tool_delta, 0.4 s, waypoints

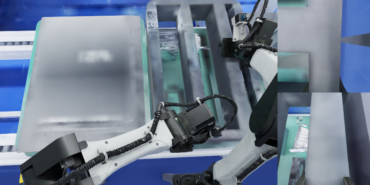R 358 638 456, -3 73 68, 100 0 5, 44. L 161 653 99, 36 93 4, 5 2 -100, 30. Camera 713, 2 93 37, 100 -2 0

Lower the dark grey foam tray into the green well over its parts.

R476500523500498502456 L487503529498498499470
